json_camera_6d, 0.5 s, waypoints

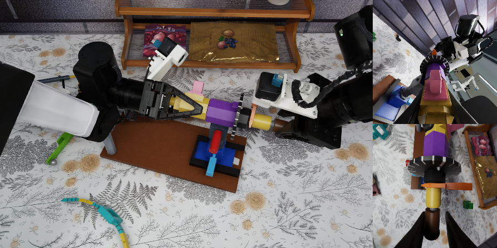R 170 -1 514, -42 23 88, 24 -91 35, 38. L 17 -27 542, 96 23 -17, -17 1 -98, 38. Camera 590, 1 -59 -81
{"right": {"position": [0.170, -0.001, 0.514], "rotation": [-0.875, -0.357, -0.327, 0.239, -0.906, 0.350], "gripper": 0.038}, "left": {"position": [0.017, -0.027, 0.542], "rotation": [0.223, -0.974, -0.051, -0.173, 0.012, -0.985], "gripper": 0.038}}

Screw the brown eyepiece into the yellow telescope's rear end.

{"right": {"position": [0.170, -0.001, 0.514], "rotation": [-0.873, -0.361, -0.327, 0.243, -0.905, 0.350], "gripper": 0.038}, "left": {"position": [0.016, -0.030, 0.542], "rotation": [0.261, -0.799, 0.541, -0.013, -0.563, -0.826], "gripper": 0.000}}
